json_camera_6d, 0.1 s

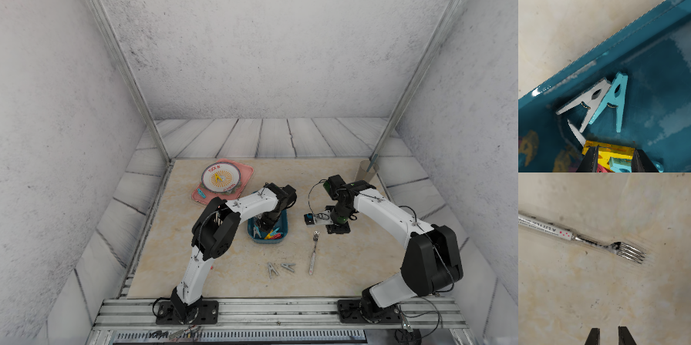R 267 216 820, -7 66 74, -1 -75 66, 15. L 23 225 903, -16 59 79, 53 -62 57, 23. Camera 879, -1 -67 -74
{"right": {"position": [0.267, 0.216, 0.820], "rotation": [-0.997, -0.045, -0.060, -0.007, -0.747, 0.665], "gripper": 0.015}, "left": {"position": [0.023, 0.225, 0.903], "rotation": [-0.831, -0.516, 0.209, 0.531, -0.624, 0.573], "gripper": 0.023}}

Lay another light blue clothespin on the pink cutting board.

{"right": {"position": [0.267, 0.216, 0.820], "rotation": [-0.997, -0.045, -0.059, -0.005, -0.747, 0.665], "gripper": 0.014}, "left": {"position": [0.023, 0.231, 0.921], "rotation": [-0.827, -0.519, 0.216, 0.539, -0.624, 0.565], "gripper": 0.023}}
